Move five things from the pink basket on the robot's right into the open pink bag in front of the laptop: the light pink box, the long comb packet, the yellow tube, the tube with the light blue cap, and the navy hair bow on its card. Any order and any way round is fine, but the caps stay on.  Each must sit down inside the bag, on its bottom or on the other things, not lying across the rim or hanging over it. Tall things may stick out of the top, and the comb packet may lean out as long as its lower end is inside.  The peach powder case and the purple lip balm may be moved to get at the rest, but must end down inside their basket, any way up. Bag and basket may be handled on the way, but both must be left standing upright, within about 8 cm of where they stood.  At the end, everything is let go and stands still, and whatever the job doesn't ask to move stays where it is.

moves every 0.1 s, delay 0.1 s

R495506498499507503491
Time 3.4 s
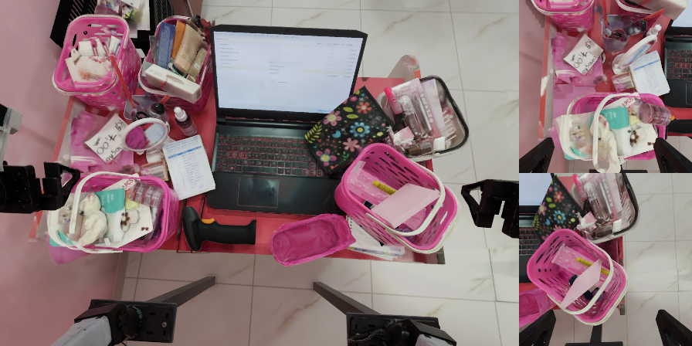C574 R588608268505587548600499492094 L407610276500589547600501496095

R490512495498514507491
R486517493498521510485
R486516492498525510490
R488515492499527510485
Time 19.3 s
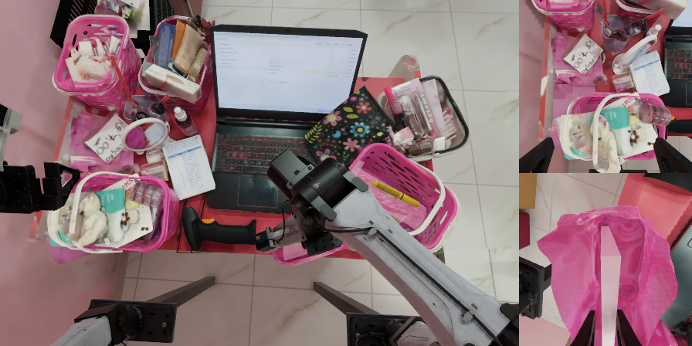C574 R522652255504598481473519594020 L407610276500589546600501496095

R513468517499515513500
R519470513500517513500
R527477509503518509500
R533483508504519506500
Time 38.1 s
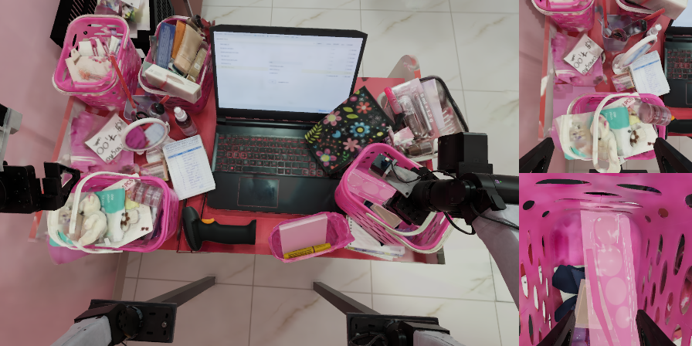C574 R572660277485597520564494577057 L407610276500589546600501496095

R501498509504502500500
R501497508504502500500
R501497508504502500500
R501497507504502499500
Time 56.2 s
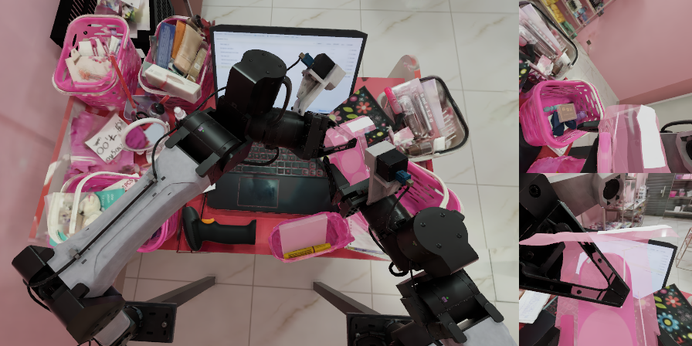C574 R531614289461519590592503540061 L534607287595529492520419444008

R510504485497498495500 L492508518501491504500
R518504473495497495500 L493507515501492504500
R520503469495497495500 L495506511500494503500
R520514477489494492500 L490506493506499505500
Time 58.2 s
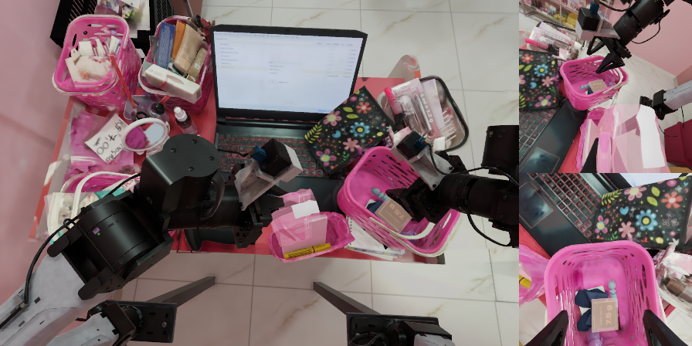C574 R566635279473589537572493569071 L510607264587548510527469409008

R523531477477494481500 L504512498
R521537476476494481505 L502506499
R518539477477494482500
R513533479481495486500 L501498501
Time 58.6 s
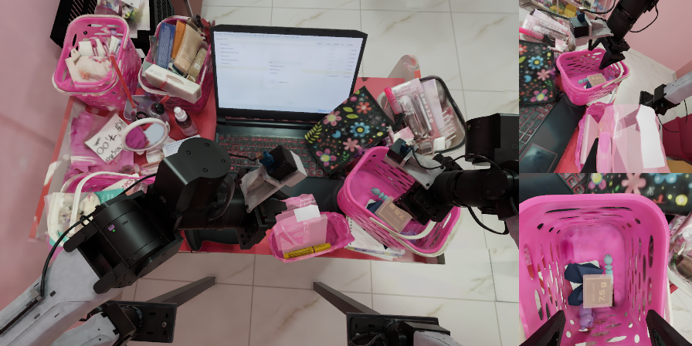C574 R572643277487597522569493572076 L511611263586550508527468409008

R509531480484497490500 L501498501
R506530480486498493500 L501498501
R503529481487498496500 L501498501
R501527484488498497500 L501498501
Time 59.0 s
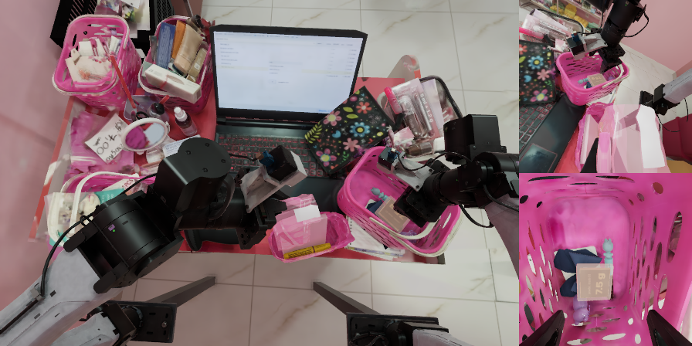C574 R576651275498599511566493574077 L511611263586550508527468409008

R500523485489499498500 L501498501
R499520485490498498500
R499519485490499498500
R499518484490499498500
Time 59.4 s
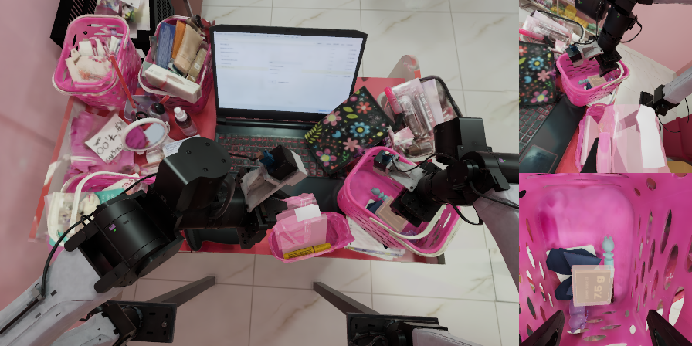C574 R577657275501600507566494575078 L511611263586550508527469409008

R499518484490499499500
R499518483490499499500
R498515483490499499500
R498512483491499500500
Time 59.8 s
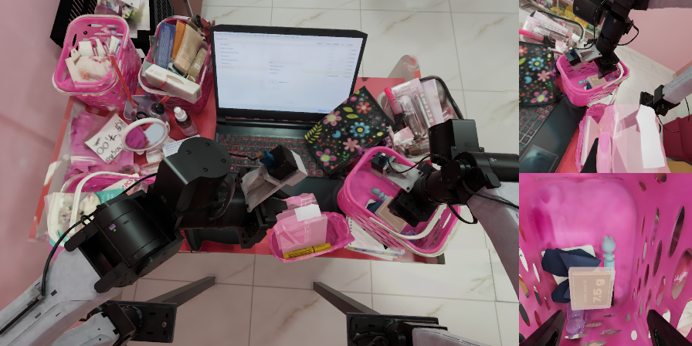C574 R578659275503600505565494575078 L511611263586550508527469409008

R498510484491499500500
R498509483491499500500
R498509483491500500500
R497509483491500500500
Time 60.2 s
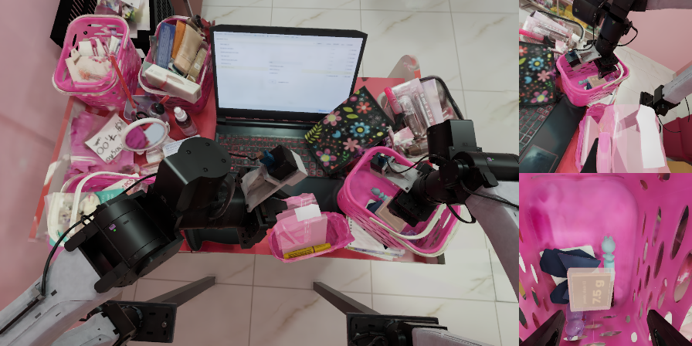C574 R578660275503600505565494575078 L511611263586550508527469409008

R497508484492500500500
R498505487494500500500
R499502492496500500500
R500500496
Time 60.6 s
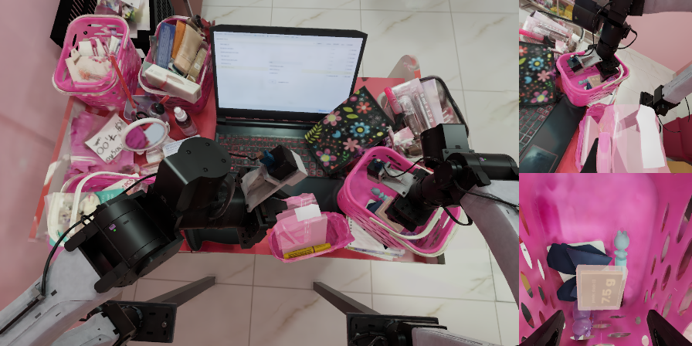C574 R577662271503600499565499576078 L511611263586550508527469409008

hold
hold
hold
hold
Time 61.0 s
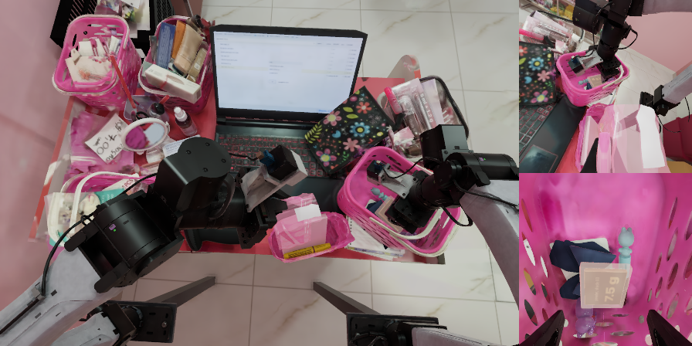C574 R577662270503600497565500576078 L511611263586550508527469409008

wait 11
L500515500498500500500
L500530501497501499500
L500539501496501499500
L499546500495501500500
L499540503496500498500
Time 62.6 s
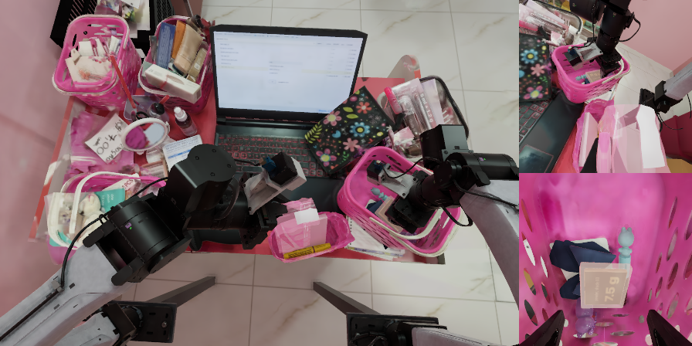C574 R577662270503600497565500576078 L512619262586550505525466409008

L499532505498500498500
L499530505497500498500
L500525504497500498500
L499524503497499498500
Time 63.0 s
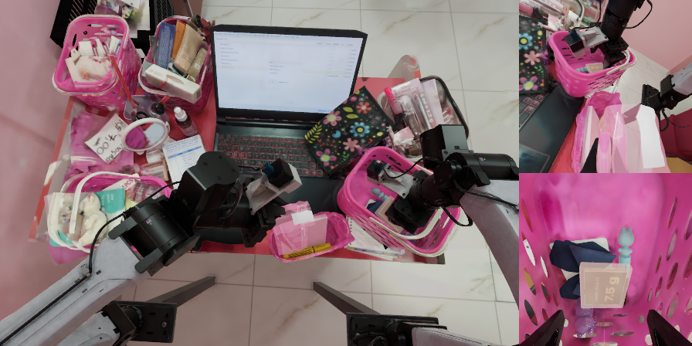C574 R577662270503600497565500576078 L512629263587549503524463410008

L498520502497499499500
L497517502
L497515502498499499500
L496517502
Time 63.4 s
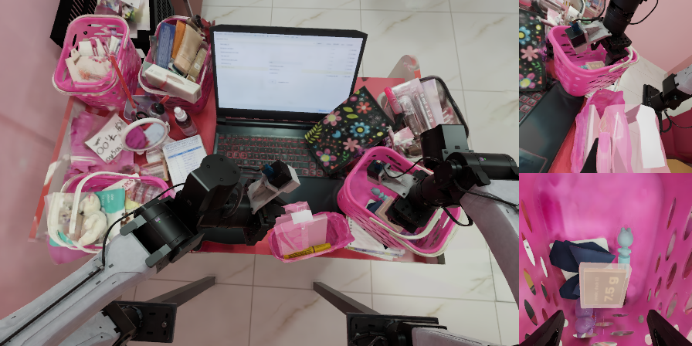C574 R577662270503600497565500576078 L512633263588548502524461411008

L496519501496500500500
L496519501496500501500
L496519501496499501500
L495517500497499501500
